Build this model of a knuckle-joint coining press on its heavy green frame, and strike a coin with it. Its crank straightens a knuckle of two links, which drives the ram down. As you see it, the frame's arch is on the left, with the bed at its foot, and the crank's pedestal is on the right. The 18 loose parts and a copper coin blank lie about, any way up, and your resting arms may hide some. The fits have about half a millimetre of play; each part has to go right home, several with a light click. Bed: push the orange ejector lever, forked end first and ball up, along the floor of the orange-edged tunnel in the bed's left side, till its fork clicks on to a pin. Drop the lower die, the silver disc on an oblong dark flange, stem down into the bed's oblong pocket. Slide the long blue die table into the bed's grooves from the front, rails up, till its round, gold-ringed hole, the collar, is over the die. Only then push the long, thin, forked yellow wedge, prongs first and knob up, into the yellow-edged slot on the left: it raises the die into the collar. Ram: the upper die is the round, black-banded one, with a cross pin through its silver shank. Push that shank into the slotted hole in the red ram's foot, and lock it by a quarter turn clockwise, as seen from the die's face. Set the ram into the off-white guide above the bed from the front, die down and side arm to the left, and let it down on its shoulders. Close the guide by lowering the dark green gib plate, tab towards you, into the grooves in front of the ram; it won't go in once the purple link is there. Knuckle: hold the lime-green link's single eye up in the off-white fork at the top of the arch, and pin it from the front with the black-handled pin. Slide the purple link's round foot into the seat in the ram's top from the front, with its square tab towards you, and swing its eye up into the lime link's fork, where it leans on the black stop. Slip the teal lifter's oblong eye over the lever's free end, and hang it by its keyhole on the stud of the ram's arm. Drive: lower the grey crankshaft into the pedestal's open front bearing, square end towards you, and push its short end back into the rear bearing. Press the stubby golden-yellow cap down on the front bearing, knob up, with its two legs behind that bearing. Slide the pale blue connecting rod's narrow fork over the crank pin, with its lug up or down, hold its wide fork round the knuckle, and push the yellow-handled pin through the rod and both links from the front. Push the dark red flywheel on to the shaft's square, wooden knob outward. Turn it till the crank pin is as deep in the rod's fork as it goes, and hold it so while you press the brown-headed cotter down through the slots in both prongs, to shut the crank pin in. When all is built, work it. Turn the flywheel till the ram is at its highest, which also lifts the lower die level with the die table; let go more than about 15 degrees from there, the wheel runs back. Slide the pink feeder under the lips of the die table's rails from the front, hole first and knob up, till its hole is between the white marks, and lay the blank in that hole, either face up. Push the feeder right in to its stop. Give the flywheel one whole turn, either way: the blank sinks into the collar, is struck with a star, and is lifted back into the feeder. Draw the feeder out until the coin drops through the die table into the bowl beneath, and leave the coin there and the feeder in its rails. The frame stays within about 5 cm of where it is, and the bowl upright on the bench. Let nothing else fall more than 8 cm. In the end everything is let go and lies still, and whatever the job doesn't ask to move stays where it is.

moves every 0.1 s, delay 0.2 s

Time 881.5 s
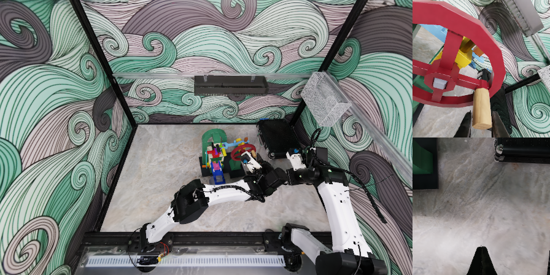C550 R596676341492588547599501515000 L561669363503518598567427512023

hold
L498499501
L496498503
L496496503
L495494504
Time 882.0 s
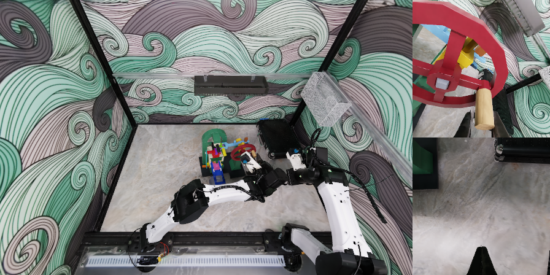C550 R596676341492588547599501515000 L560670363502518598568428512023

L494492504
L492491505
L491489506
L490489506
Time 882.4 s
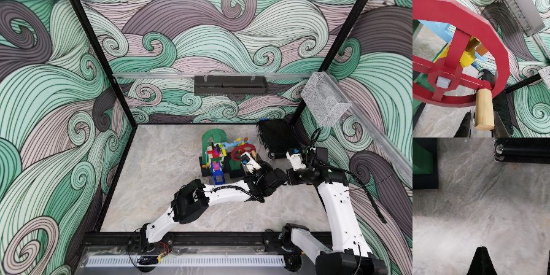C550 R596676341492588547599501515000 L560670363503518598567427512023

L489488506
L489488506
L489488507
L489488507
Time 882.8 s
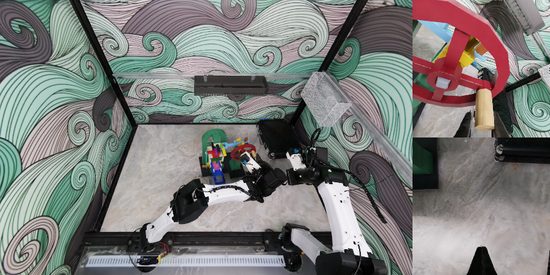C550 R596676341492588547599501515000 L560670363504519598568427511023

L489488507
L489488506
L489488506
L490489506
L493491504
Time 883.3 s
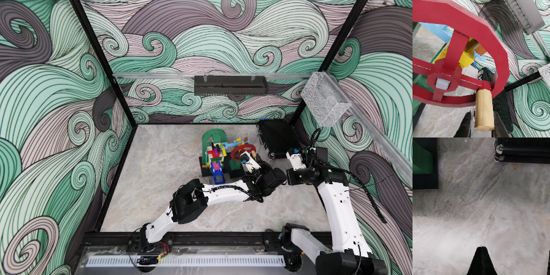C550 R596676341492588547599501515000 L560669363504519598568427511023

L499496500
L503499495
L504500495
L504500495
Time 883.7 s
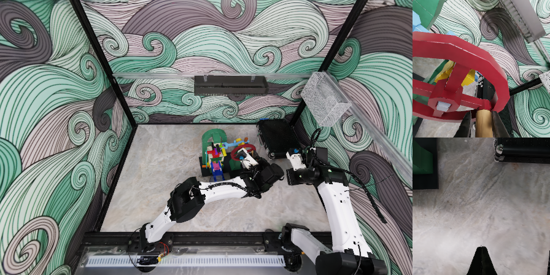C550 R596676341492588547599501515000 L557667366501518598568427513023

L503500496
L503500497
L502500498
L502500498
L502500498
L502500498
L502500498
L502500499
L502500499
L502500499
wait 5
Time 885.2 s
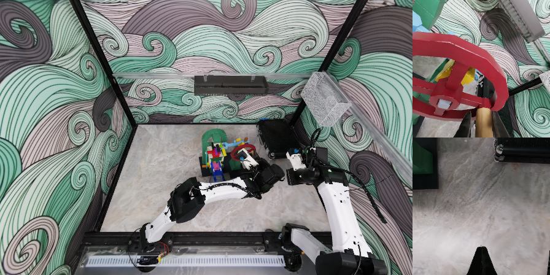C550 R596676341492588547599501515000 L557667365501518598568428513023

L501500501500500500495
L501500501500500500495
L501501501500500500494
L500502501500500500494
L500503501500500500494
L500503501500500500495
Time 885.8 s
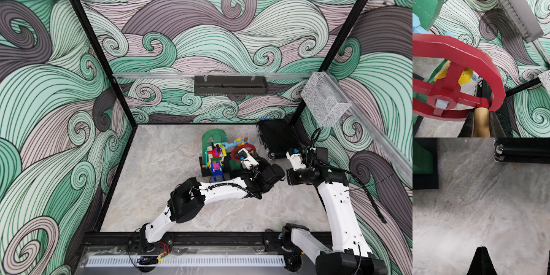C550 R596676341492588547599501515000 L557666365501518598568427512018

L500503501500500500495
L500503501500500500507
L500503501
L500503501
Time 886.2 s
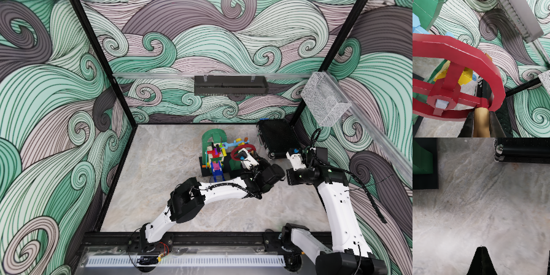C550 R596676341492588547599501515000 L557666365501518598568428512017

L500502501
L500503501
L501503500
L501502500
L501502500
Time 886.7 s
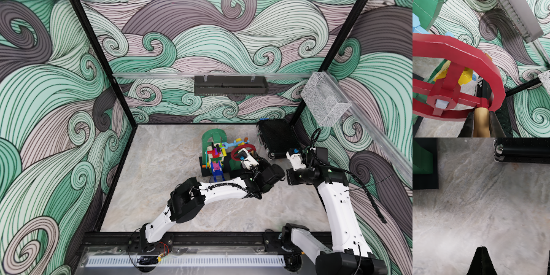C550 R596676341492588547599501515000 L557666365502518598568427512017

hold
L500502500
hold
L500502500
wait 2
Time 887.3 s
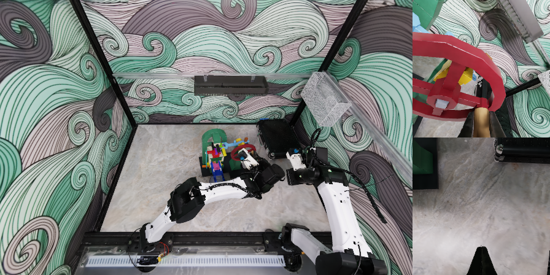C550 R596676341492588547599501515000 L557667365502518598567427512017

L502503499
L503504497
L503505498
L503506498
L503507498
L503508498
L503509498
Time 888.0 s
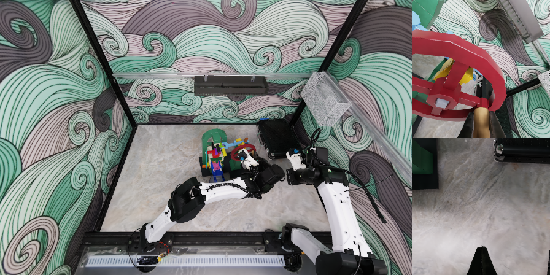C550 R596676341492588547599501515000 L557667365501517598567427512017

L503509498
L502509498
L502509498
L502508498
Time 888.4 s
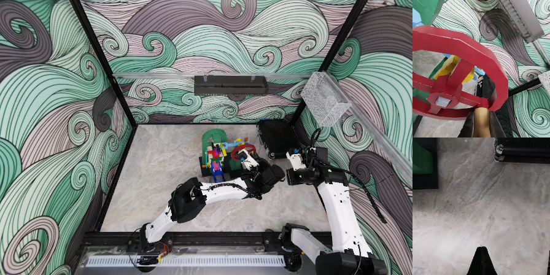C550 R596676341492588547599501515000 L557668365501517599567427512017

L502508498
L502508498
L502508498
L502508498
L502507498
L502507498
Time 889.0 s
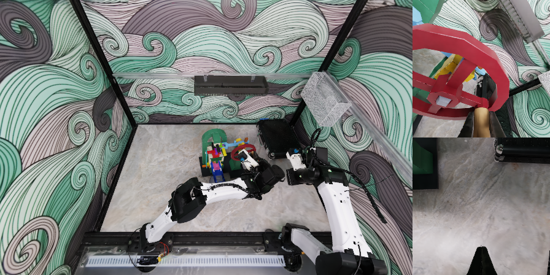C550 R596676341492588547599501515000 L558668365501517599567426512017

L501506498
L501504498
L501502498
L501499498
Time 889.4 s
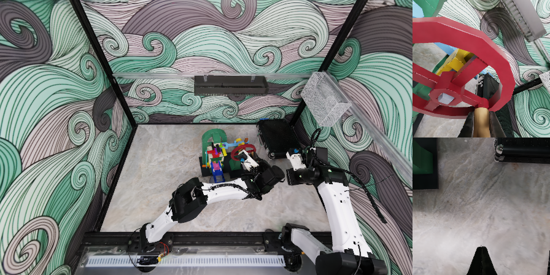C550 R596676341492588547599501515000 L558670365501517598567427512017

L501499498
L501499498
L501498498
L501498498
L501498499
L501498499
L501498499
L500498499
L501498499500501500527
L501498499500501500527
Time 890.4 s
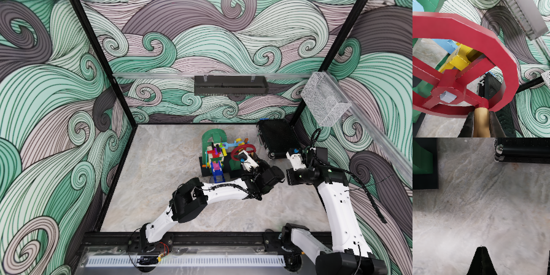C550 R596676341492588547599501515000 L558670365501518598568428513017

L499496501501500499517
L495494507501498498500
L494494508502497497500
L494493508502497497500
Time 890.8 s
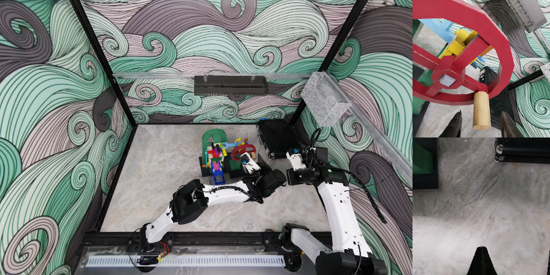C550 R596676341492588547599501515000 L560672362504520598570429511044

L495493507502498497500
L496494506501498498500
L497494502
L499494500
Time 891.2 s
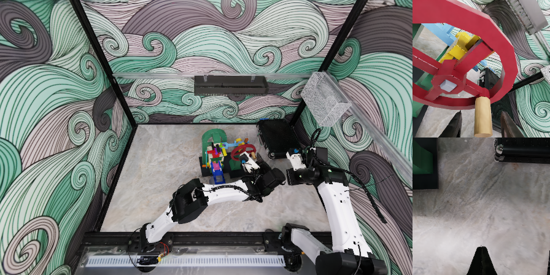C550 R596676341492588547599501515000 L559672364503519598569428512044

L500494499
L499494499
L500494499
L500494499
L500494499
L500495499
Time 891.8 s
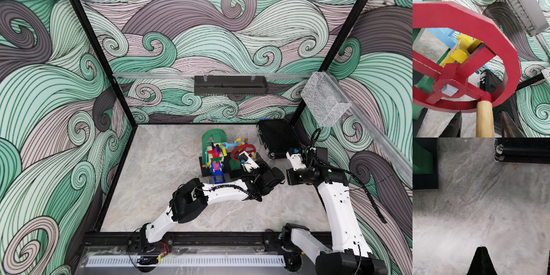C550 R596676341492588547599501515000 L559671364502519598569428512044

L500496499
L500497499
L500497499
L500498500
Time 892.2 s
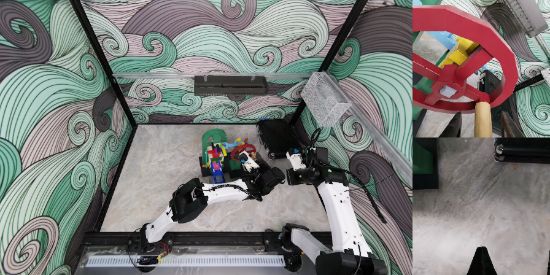C550 R596676341492588547599501515000 L559671364502519598568428512044

L500498500
L500497500
L500498500
L500498500
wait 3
L500498497
L500498495
L499497490
L498498486
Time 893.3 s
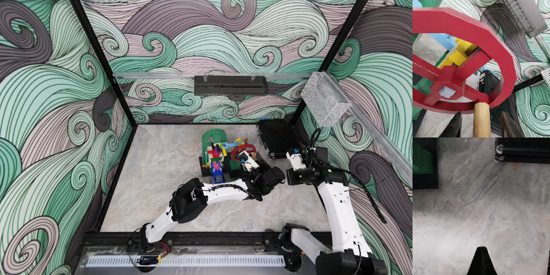C550 R596676341492588547599501515000 L558670364502519598568428512044

L499498479
L499500475
L498503473
L496505474500499503500
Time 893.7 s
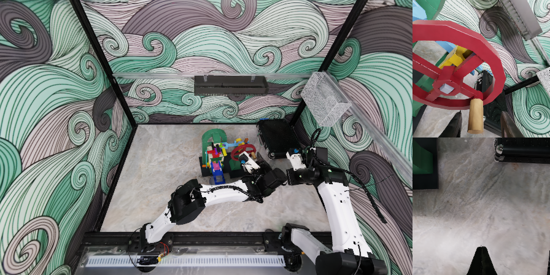C550 R596676341492588547599501515000 L559667360503518598566426511044

L491512473500501505500
L487517472500502507500
L479523479500505509500
L477524488502506508500
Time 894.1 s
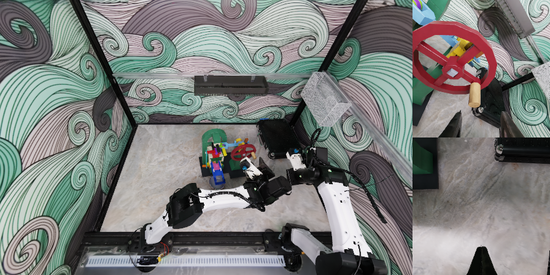C550 R596676341492588547599501515000 L557667351504518598568428510044

L473524493503508510500
L475520494504511510500
L474515491505514512500
L473511488506516513500
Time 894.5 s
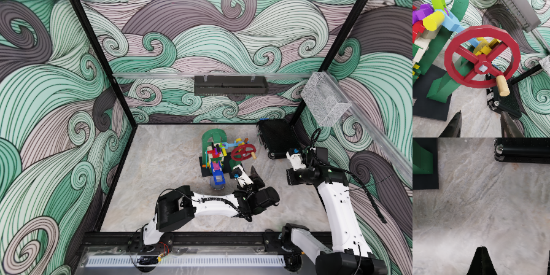C550 R596676341492588547599501515000 L547674346508517598576435505044

L472507489507516515500
L472505491507517517500
L471505497506518518500
L469507503505520518500
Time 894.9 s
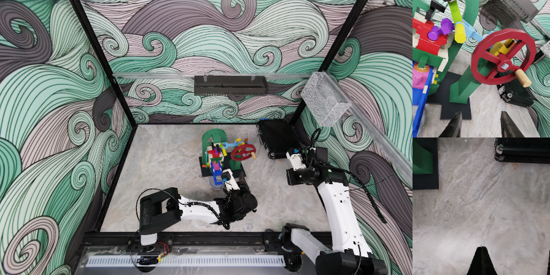C550 R596676341492588547599501515000 L535678342519515597585448492044

L470511510503521518500
L473515512502522519500
L481519513500523521500
L486523512499523522500
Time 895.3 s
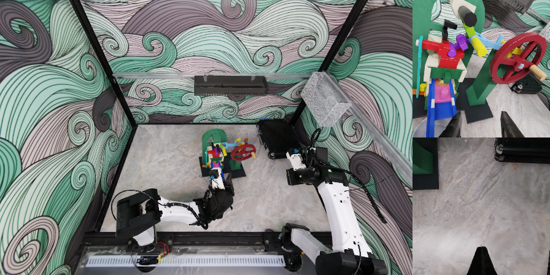C550 R596676341492588547599501515000 L520679345529516594590462478044

L492526510497523523500
L494531508495523525500
L496535506492522526500
L495537504491521526500
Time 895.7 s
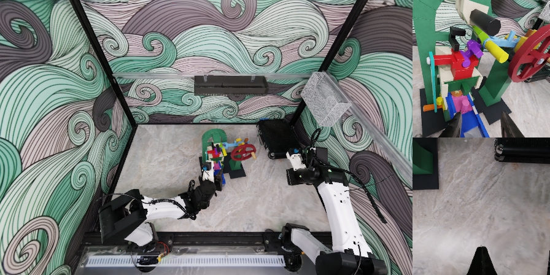C550 R596676341492588547599501515000 L513681352540523589591478465044

L499531499492517520500
L503525500493516516500
L505519502494515513500
L503516505495513511500
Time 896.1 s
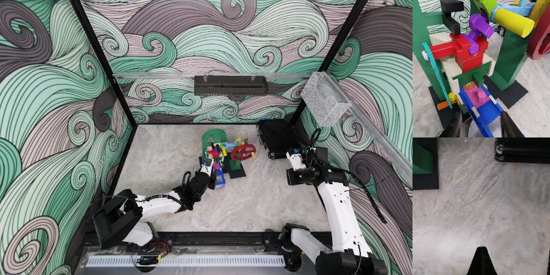C550 R596676341492588547599501515000 L510688354544539581589493455044

L504516504496510509500
L506518502496509507500
L508519503496508506500
L507519505497507505500
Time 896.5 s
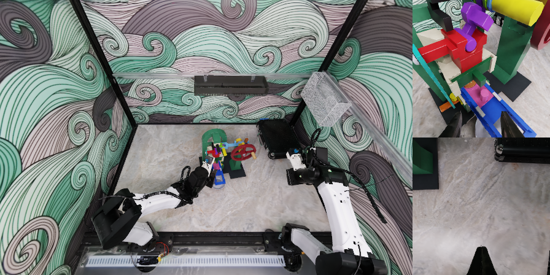C550 R596676341492588547599501515000 L509689356547545576586497449044

L507517506497506504500
L507515506498505503500
L506512504498505502500
L505510502499504502500
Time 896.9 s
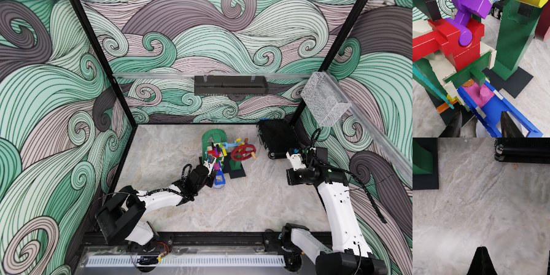C550 R596676341492588547599501515000 L510692358547548574584499447044

L505509501499504502500
L505509501499503501500
L505509501499503501500
L505510501499503501500
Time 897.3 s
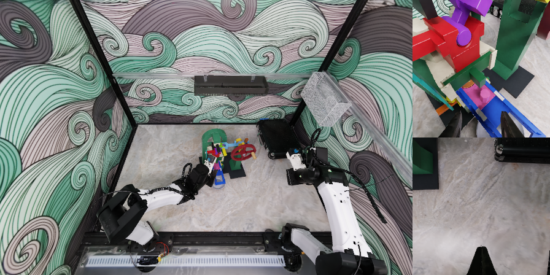C550 R596676341492588547599501515000 L510693358548548573584499446044

L504507501
L503502501
L502497501
L502497501
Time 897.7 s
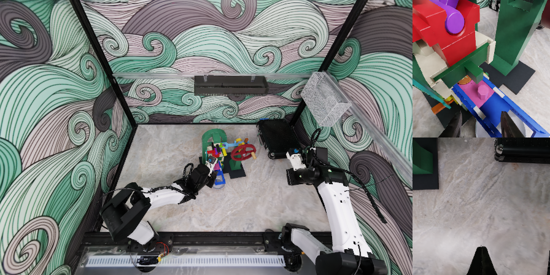C550 R596676341492588547599501515000 L511696358548551571583500444044

hold
hold
hold
L499502500
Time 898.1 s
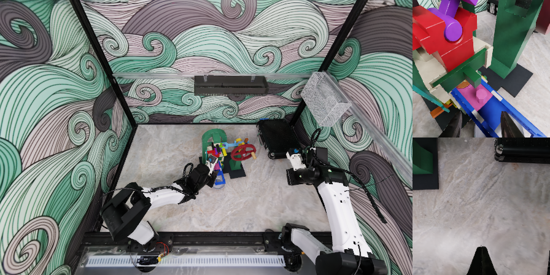C550 R596676341492588547599501515000 L512695359550549572582499443044

L499502500
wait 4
L501503502
L503506505
L505507507
L507504509
L507497508
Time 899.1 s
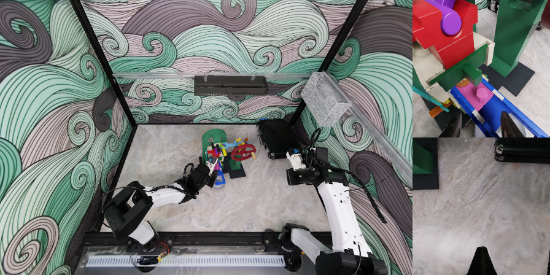C550 R596676341492588547599501515000 L512698359548551571583500444044

L508495508502500498500
L508495508
L507497507
L506498506
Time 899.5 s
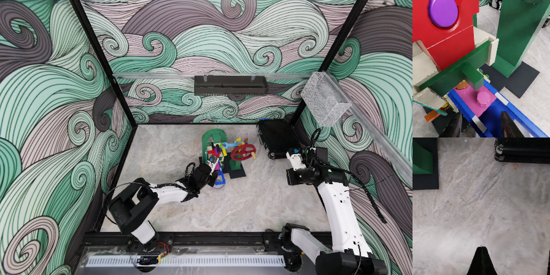C550 R596676341492588547599501515000 L513699361548551571583500444044

L505497505
L505496505
L505496505
L505496504
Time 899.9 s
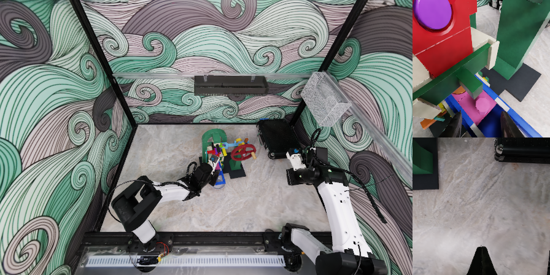C550 R596676341492588547599501515000 L514700362548551571583500444044

L505496503
L504496503
L504496502
L504496502
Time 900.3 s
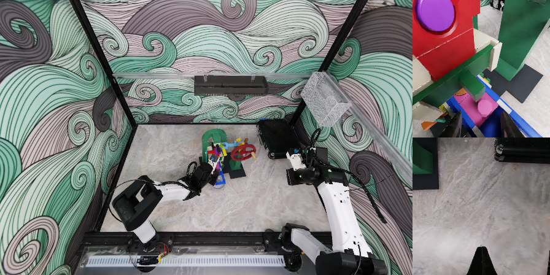C550 R596676341492588547599501515000 L514700363547551572583500445044

L504496501
L504496501
L504496501
L504496501
L504496501
L504496501
L504496501
L504496501
L504496501
L504496501501501499460
L504496501501501499460
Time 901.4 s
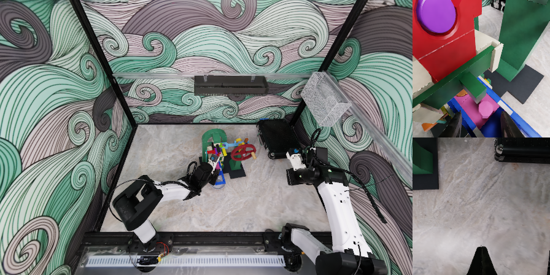C550 R596676341492588547599501515000 L514700363547551572584501445044

L507497497500504499470
L506497498500503499470
L506497498500503499470
L506497498500503499490
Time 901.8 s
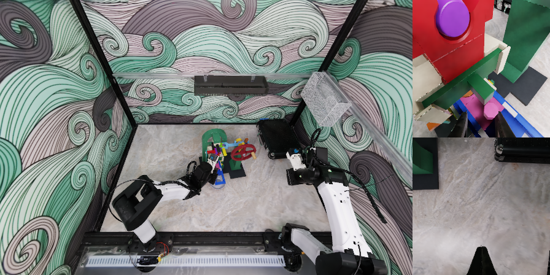C550 R596676341492588547599501515000 L513700364546551573585501447031

L506497498500503499490
L506497497500503499490
L507497497500503499490
L507497497500503499490
L506497498500503499490
L505497498500503499490
L506497498500503499490
L506497498500503499490
L506497497500503499490
L506497498500503499490
L507497498500503499490
L506497498500503499490
L507497497500503499514
L506497498500503499511
L506497498500503499510
L502500497
L498504496
L496505497
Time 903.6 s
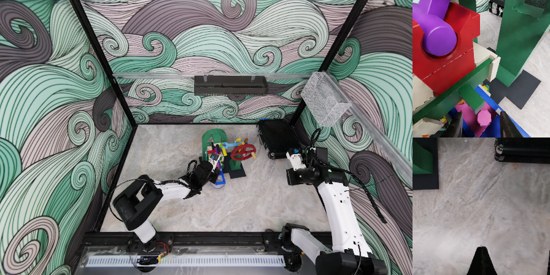C550 R596676341492588547599501515000 L515698365550549572583499444042

L494503493
L492500489
L492501489499500501500
L491498488
L490498489
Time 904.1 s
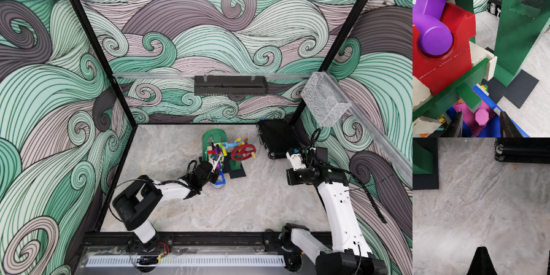C550 R596676341492588547599501515000 L515697363550549572582499443042

L490498488
L490498488
L490499488
L489501488498499502500
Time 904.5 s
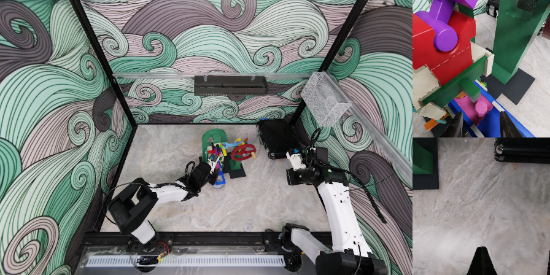C550 R596676341492588547599501515000 L514695361551548572582499443042

L490502489498498503500
L491504491498498502500
L492505494498498502500
L492506495498498502500
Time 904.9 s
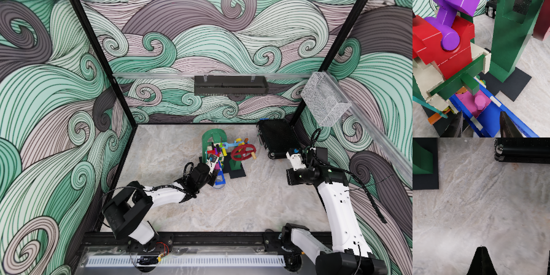C550 R596676341492588547599501515000 L513694359551548572582499442042

L492505496498498502500
L492504496498498502500
L494504497
L496502498
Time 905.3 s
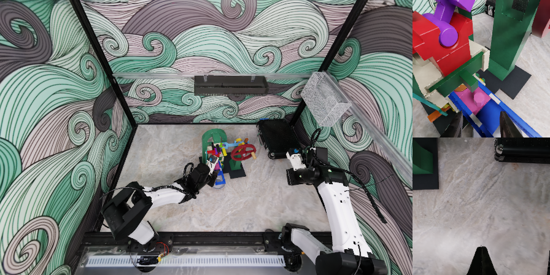C550 R596676341492588547599501515000 L512695359550549571582500442042

L498502499
hold
hold
hold
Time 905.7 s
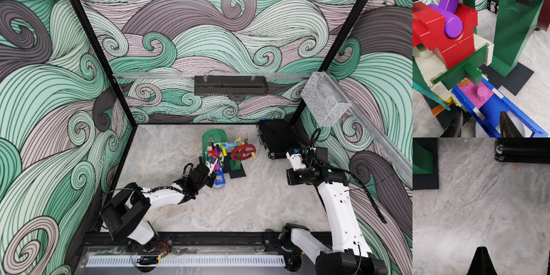C550 R596676341492588547599501515000 L511695358549550571583500444042

hold
L502501504
L504503508
L506504511
L509505513
L511501512
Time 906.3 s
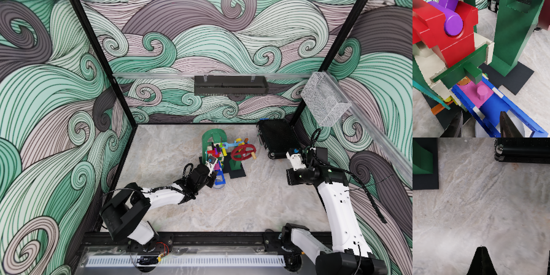C550 R596676341492588547599501515000 L511697358548551571583500444042

L511496513503500497500
L511495514503500497500
L510495513503500497500
L510496513503500497500
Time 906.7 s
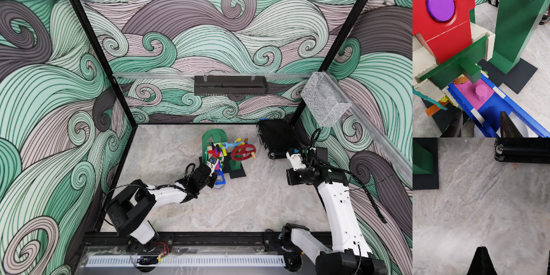C550 R596676341492588547599501515000 L512699359548552570583500444042

L509496513503500497500
L508496513503500498500
L508495513502500498500
L507494511502500498500
